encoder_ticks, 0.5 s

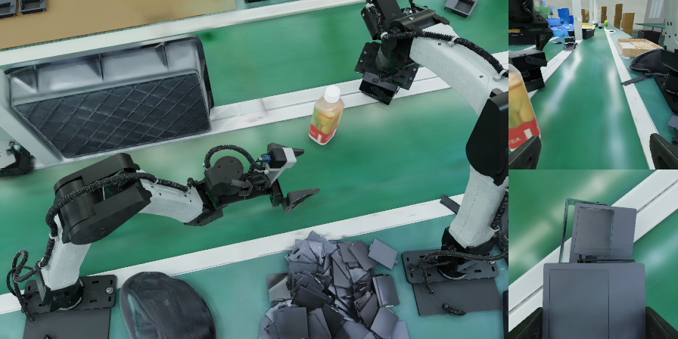R joints 19 110 97 -58 19 46, 432 -329 144, 38 -21 -90, -50 -87 -1, 80. L joints -66 125 60 62 13 0, 198 -114 127, 20 -98 -4, -98 -20 1, 93. Camera -148 7 884, 43 -1 -90, -7 -100 -2
2264,3304,3150,1387,2262,2571,80,1302,3469,2731,2758,2194,2045,93

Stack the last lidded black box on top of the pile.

2258,3359,3243,1329,2302,2625,68,1302,3469,2731,2758,2194,2045,94
